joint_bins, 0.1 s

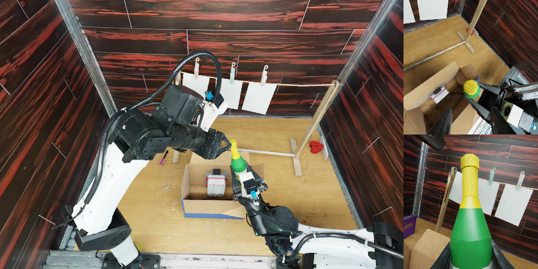R joints 71 69 25 67 47 -31, 232 -52 321, 91 33 26, 28 -94 22, 42. L joints -46 97 140 -84 13 -16, 232 12 445, 35 -68 -64, -67 -66 34, 47. Camera -101 53 893, 63 2 -78, 3 -100 0

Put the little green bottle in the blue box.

128 128 128 128 128 128 90 128 128 128 128 128 128 132
